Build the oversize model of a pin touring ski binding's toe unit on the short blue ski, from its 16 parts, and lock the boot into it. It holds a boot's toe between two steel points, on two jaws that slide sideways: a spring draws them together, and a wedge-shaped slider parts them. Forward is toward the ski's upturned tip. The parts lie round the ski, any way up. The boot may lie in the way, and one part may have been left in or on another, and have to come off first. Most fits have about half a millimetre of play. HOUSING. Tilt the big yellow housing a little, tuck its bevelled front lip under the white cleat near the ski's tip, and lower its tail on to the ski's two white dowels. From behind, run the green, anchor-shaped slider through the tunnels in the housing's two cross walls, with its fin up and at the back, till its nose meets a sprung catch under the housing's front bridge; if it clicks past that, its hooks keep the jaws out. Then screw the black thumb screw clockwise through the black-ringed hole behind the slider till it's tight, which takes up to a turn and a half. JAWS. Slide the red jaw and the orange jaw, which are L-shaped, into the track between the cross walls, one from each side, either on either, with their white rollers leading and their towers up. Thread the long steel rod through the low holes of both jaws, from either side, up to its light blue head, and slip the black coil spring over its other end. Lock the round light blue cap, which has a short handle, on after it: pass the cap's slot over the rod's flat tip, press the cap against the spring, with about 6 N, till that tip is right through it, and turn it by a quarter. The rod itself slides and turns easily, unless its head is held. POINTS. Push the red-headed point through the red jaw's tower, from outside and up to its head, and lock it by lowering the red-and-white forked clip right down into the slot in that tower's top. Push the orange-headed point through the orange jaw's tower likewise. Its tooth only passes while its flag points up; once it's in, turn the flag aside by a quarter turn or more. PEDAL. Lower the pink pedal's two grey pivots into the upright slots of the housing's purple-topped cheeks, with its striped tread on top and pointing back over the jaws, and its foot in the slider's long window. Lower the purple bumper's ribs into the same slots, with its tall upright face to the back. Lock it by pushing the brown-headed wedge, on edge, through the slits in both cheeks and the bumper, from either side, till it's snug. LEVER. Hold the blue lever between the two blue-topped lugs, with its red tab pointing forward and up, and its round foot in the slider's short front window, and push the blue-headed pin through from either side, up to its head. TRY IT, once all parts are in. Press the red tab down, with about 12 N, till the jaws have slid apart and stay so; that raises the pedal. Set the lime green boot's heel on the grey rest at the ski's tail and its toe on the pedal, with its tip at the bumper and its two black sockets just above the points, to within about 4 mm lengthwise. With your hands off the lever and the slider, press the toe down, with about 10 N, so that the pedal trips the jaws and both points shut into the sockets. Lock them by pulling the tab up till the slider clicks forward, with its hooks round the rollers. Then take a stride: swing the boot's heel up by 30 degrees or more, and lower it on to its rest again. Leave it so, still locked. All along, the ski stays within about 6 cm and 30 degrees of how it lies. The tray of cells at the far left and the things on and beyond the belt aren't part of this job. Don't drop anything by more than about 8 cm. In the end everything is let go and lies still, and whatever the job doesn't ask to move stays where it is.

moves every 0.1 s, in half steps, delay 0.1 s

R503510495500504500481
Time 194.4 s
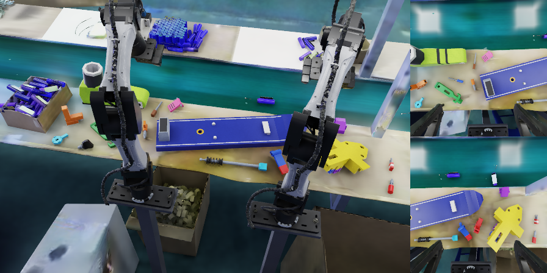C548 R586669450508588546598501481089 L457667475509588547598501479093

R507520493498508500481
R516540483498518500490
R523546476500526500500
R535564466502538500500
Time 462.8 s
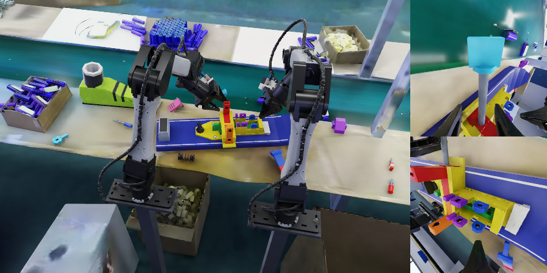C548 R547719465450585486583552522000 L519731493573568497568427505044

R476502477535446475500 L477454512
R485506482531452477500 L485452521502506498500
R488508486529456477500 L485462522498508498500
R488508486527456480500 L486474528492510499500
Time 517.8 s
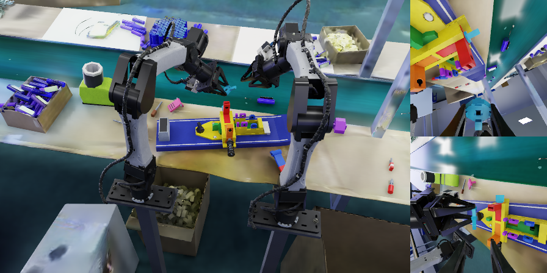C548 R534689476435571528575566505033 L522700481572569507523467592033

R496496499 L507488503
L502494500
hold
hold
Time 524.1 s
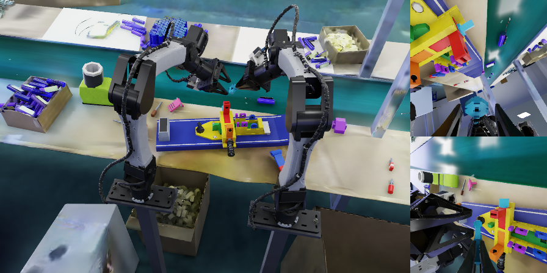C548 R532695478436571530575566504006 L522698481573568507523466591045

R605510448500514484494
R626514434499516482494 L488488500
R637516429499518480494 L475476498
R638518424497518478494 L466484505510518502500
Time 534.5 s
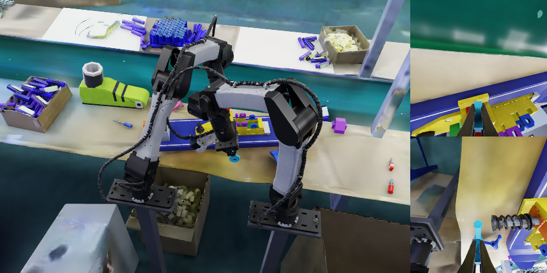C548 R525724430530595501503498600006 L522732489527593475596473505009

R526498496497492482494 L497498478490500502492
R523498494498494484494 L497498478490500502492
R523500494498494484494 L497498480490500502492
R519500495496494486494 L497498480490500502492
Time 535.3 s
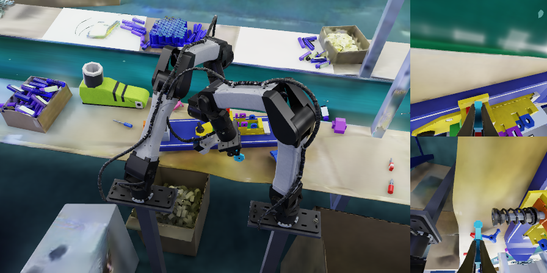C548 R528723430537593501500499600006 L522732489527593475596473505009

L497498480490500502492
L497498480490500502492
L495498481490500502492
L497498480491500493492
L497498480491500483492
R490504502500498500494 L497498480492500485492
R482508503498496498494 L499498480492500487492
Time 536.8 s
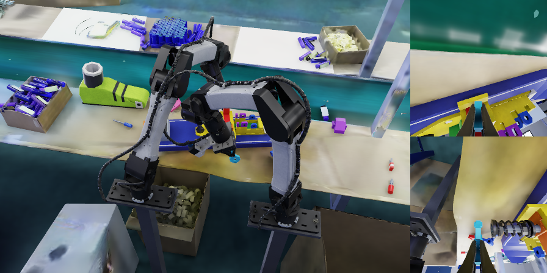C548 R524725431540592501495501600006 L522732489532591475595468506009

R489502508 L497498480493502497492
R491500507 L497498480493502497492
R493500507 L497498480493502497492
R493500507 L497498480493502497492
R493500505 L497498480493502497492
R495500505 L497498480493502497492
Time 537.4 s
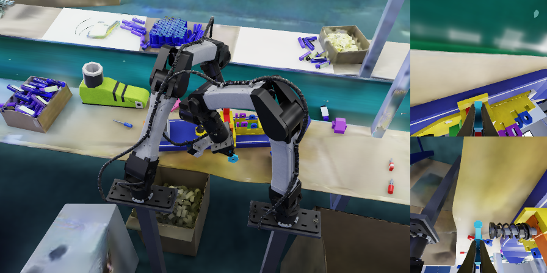C548 R523725431539592501495501600006 L522732489532591475595468506009

R497502505 L497498480493502497492
R496502503 L497498480493502497492
R496502503 L497498480493502497492
L497498480493502497492
L497498480493502497492
L497498480493502497492
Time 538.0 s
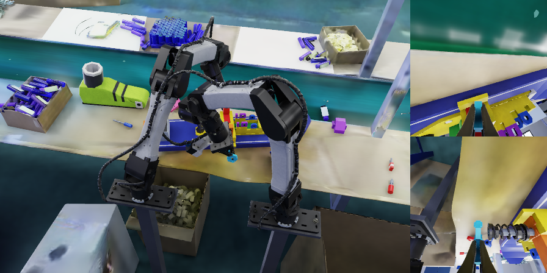C548 R523726432539592501495501600006 L522732489532591475595468506009

L497498480493502497492
L497498480493502497492
R499498506500498502494 L497498480493502497492
R498498510 L497498480493502497492
R498498512 L497498480493502497492
R500500512 L497498480493502497492
R503502508 L497498480493502497492
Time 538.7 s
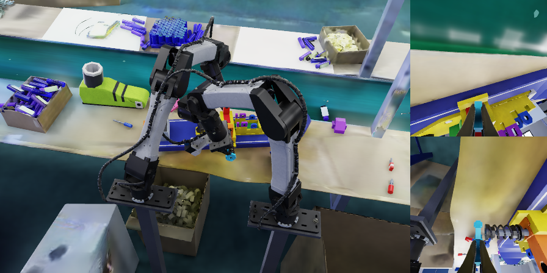C548 R521725433538593502493500600006 L522732489532591475595468506009

R505502505 L497498480493502497492
R507500505 L497498480493502497492
R507500505 L497498480493502497492
R507500505 L497498480493502497492
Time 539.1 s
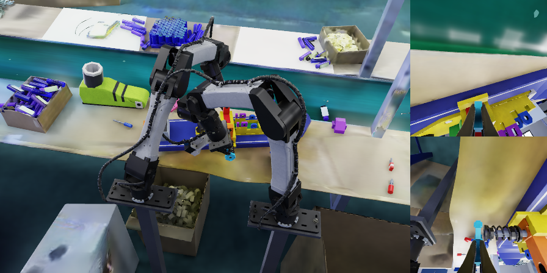C548 R521726433538593502493501600006 L522732489532591475595468506009

R505500503 L497498480493502497492
L497498480493502497492
L497498480493502497492
L497498480493502497492
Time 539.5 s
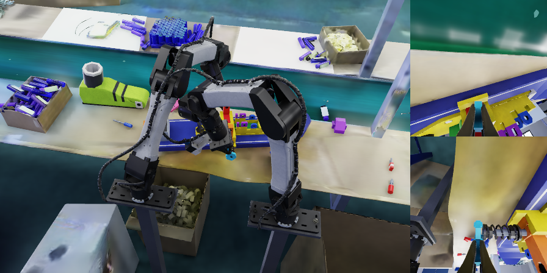C548 R522726434538592502494501600006 L522732489532591475595468506009

R502500502 L497498480493502497492
R504500501 L497498480493502497492
R503500504 L497498480493502497492
L497498480493502497492
R501500504 L497498480493502497492
R499500504 L497498480493502497492
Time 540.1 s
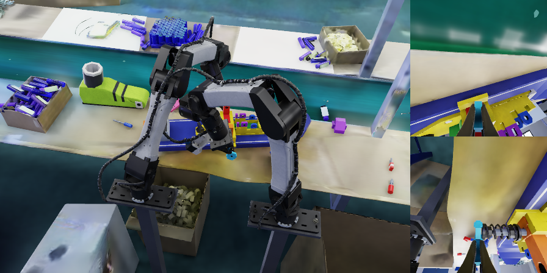C548 R522726434538592502494501600006 L522732489532591475595468506009

R499500506 L497498480493502497492
R499500506 L497498480493502497492
R499500508 L497498480493502497492
R500500510 L497498480493502497492
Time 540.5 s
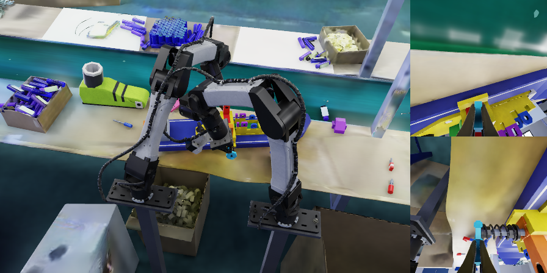C548 R522725435538592502494501600006 L522732489532591475595468506009

R498500512502500500494 L497498480493502497492
R496500515 L497498480493502497492
R497500519 L497498480493502497492
R495502523 L497498480491502497492
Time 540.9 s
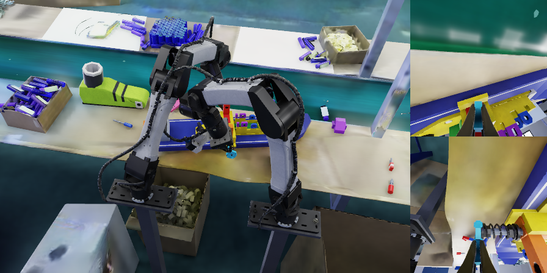C548 R522725435539592500493502600006 L522732489532591475595468506009

R494500525509500503494 L497498480493502497492
R492500529513500504494 L497498480493502497492
R491500534515500506494 L497498480493502497492
R490500538517500506494 L497498480493502497492
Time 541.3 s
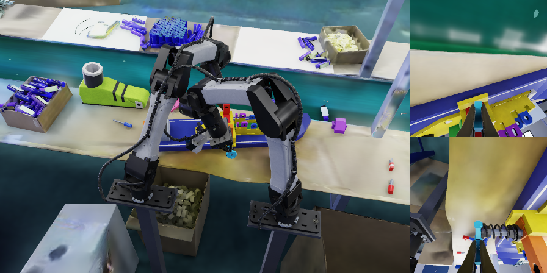C548 R522725436539592499494504600006 L522732489532591475595468506009

R489500536517500506494 L497498480493502497492
R489500536517500506494 L497498480493502497492
R489500536517500506494 L497498480493502497492
R489500536517500506494 L497498480493502497492
R489500536517500506494 L497498480493502497492
R493500533517500504494 L497498480493502497492
R493498533517500504494 L497498480493502497492
R491498534517500504494 L497498480493502497492
R494500527515502504494 L497498480493502497492
R493500523515502504494 L497498480493502497492
R495500519512502502494 L497498480493502497492
R496500513510502502494 L497498480493502497492
R497500509510500502494 L497498480493502497492
R496502503509502503494 L497498480493502497492
R495502509510502502494 L497498480493502497492
R494502515511500504494 L497498480493502497492
R493502521511500504494 L497498480493502497492
R494502527511500504494 L497498480493502497492
R492500529513500504494 L497498480493502497492
R491500534515500504494 L497498480493502497492
R489500536517500506494 L497498480493502497492
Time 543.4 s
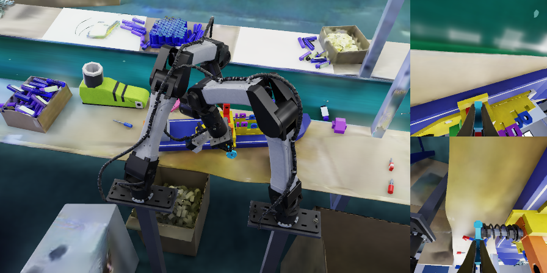C548 R522725436539592499494504600006 L522732489532591475595468506009

R488500540519500505494 L497498480493502497492
R490498540519500505494 L497498480493502497492
R490498538519500505494 L497498480493502497492
R490498538519500505494 L497498480493502497492
R490498538519500505494 L497498480493502497492
R490500538519500505494 L497498480493502497492
R490498538519500505494 L497498480493502497492
R490498538519500505494 L497498480493502497492
R490498538519500505494 L497498480493502497492
R491500532517500504494 L497498480493502497492
R491500524515500504494 L497498480493502497492
R491500524515500504494 L497498480493502497492
R493500519515500504494 L497498480493502497492
R494500513512502502494 L497498480493502497492
R493500509512502502494 L497498480493502497492
R494500503510500502494 L497498480493502497492
R496500499509500503494 L497498480493502497492
R496500499509500503494 L497498480493502497492
R496502499509500503494 L497498480493502497492
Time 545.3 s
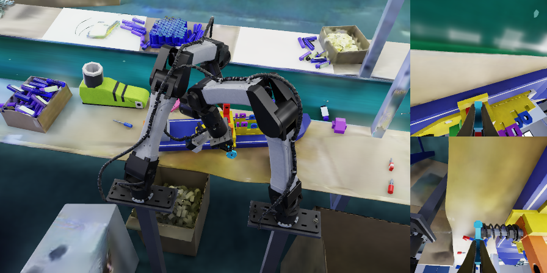C548 R522725436539592499494504600006 L522732489532591475595468506009

R496500499509500503494 L497498480493502497492
R496500499509500503494 L497498480491502497492
R496500499507500503494 L497498480491502497492
R496500499507500503494 L497498480491502497492
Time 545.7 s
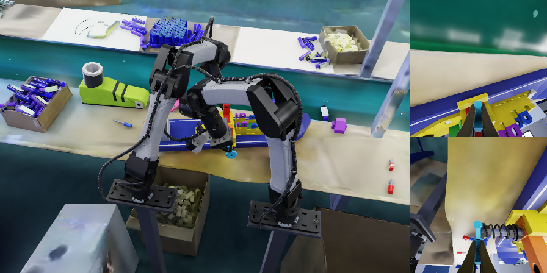C548 R522726435540592500494502600006 L522732489533591475594468506009

R496500501507500503494 L497498480491500497492
R496500501 L497498480492500499492
R496500501 L497498480492500499492
R496500501 L497498480492502499492
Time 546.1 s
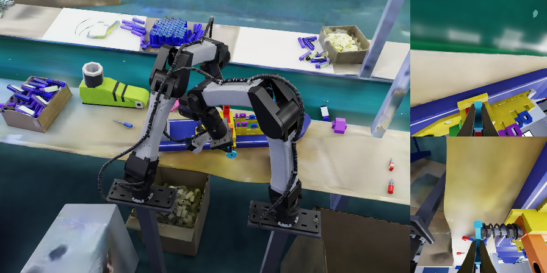C548 R522726435539592502494500600006 L522732489533591475594467506009

L497498480492502499492
L497498480492502499492
L497498480492502499492
R498500500498502502494 L497498480492500499492
R498498502 L497498480492500499492
L497498480492500499492
R497498505 L497498480492500499492
R495500507 L497498480492502499492
R495500509 L497498480492500499492
R494500511 L497498480492500499492
R494500515501500504494 L497498480492500499492
R495500519 L497498480492500499492
R495500523 L497498480492502499492
R496498527503500504494 L497498480492500499492
R495498531 L497498480492500499492
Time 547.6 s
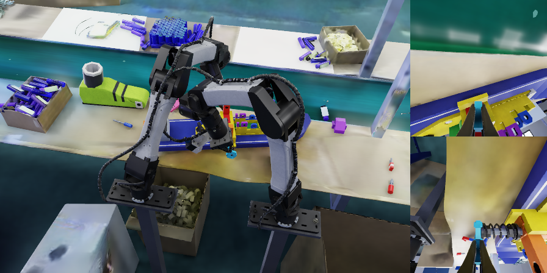C548 R522726435538592501494501600006 L522732489533591475594467505009

R493498533507500503494 L497498480492502499492
R492498538510500502494 L497498480492502499492
R490498540512500502494 L497498480492502499492
R490498540512500502494 L497498480492502499492
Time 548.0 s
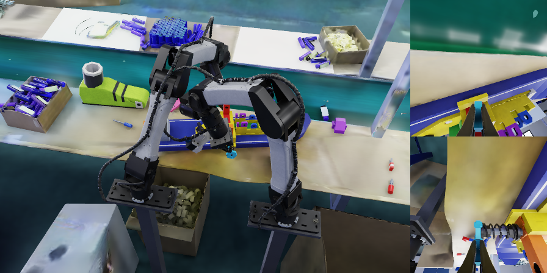C548 R522726435538592501494501600006 L522732489533591475594467506009

R490498540512500502494 L497498480492500499492
R490498540512500502494 L497498480492500499492
R490498540512500502494 L497498480492502499492
R490498540512500502494 L497498480492502499492
R490498540512500502494 L497498480492502499492
R490498540512500502494 L497498480492502499492
R490498540513500504494 L497498480492502499492
R490498540513500504494 L497498480492502499492
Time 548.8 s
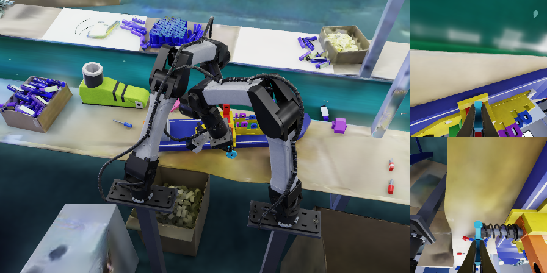C548 R522726436538592500494502600006 L522732489533591475594467506009

R490498540513500504494 L497498480492502499492
R493500531512500502494 L497498480492502499492
R494500525510500502494 L497498480492502499492
R495500519508500501494 L497498480492502499492
R498502512508500501494 L497498480492502499492
R498502510506500501494 L497498480492502499492
R499502504 L497498480492502499492
R502502500504500499494 L497498480492502499492
R502504498 L497498480492502499492
R504504497 L497498480492502499492
R504502497 L497498480492502499492
R504502497 L497498480492502499492
R504502497 L497498480492502499492
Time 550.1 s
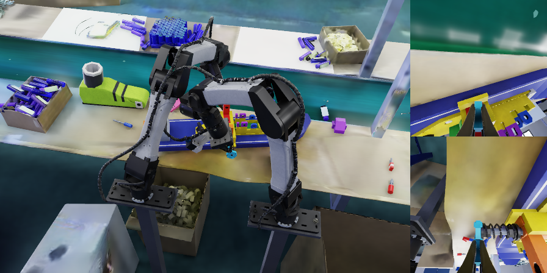C548 R522726435538593501495501600006 L522732489533591475594467506009

R504502497 L497498480492502499492
R504502497 L497498480492502499492
R504502499 L497498480492502499492
L497498480492502499492
L497498480492502499492
R504502499 L497498480492502499492
L497498480492502499492
L497498480492502499492
R502502502 L497498480492502499492
L497498480492502499492
R503502504 L497498480492502499492
R503502506 L497498480492502499492
R501502508 L497498480492502499492
R500502510 L497498480492502499492
R498500514 L497498480492502499492
R497500519 L497498480492502499492
R495500523502500500494 L497498480492502499492
R494500527 L497498480492502499492
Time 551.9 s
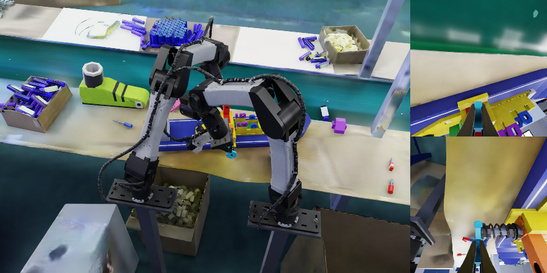C548 R522726435538592502495500600006 L522732489533591475594467506009

R493500531504500501494 L497498480492502499492
R491498534506500501494 L497498480492502499492
R490498538509500503494 L497498480492502499492
R490498540510500502494 L497498480492502499492
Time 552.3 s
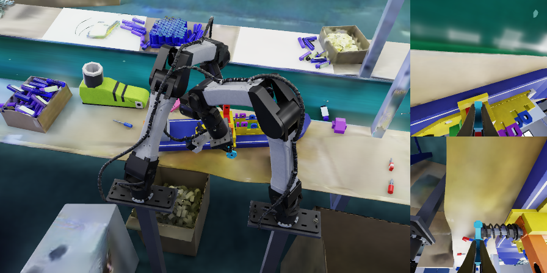C548 R522726436538592501494501600006 L522732489533591475594467506009

R490498540510500502494 L497498480492502499492
R490498540512500502494 L497498480492502499492
R490498540510500502494 L497498480492502499492
R490498540510498502494 L497498480492502499492
R490498540510498502494 L497498480492502499492
R490498540510500502494 L497498480492502499492
R490498540512500502494 L497498480492502499492
R490498540512500502494 L497498480492502499492
R491498532510500502494 L497498480492502499492
R492498526508500501494 L497498480492502499492
R494498525508500501494 L497498480492502499492
R495498519506500501494 L497498480492502499492
R496498513 L497498480492502499492
R496498511 L497498480492502499492
R499498504504500499494 L497498480492502499492
R500498500 L497498480492502499492
R501498496502500500494 L497498480492502499492
L497498480492502499492
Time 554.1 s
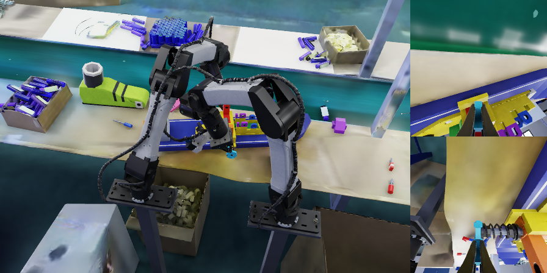C548 R522726435538592502494500600006 L522732489533591475594467506009

L497498480492502499492
L497498480492502499492
L497498480492502499492
L497498480492502499492
L497498480492502499492
L497498480492502499492
L497498480492502499492
R500498500 L497498480492502499492
L497498480492502499492
R498498502 L497498480492502499492
R499498504 L497498480492502499492
R499498506 L497498480492502499492
R499498506 L497498480492502499492
R497498509 L497498480492502499492
R496498513 L497498480492502499492
R494498517 L497498480492502499492
R495500521502500500494 L497498480492502499492
R494500525 L497498480492502499492
R492500529504500499494 L497498480492502499492
R491500534506500501494 L497498480492502499492
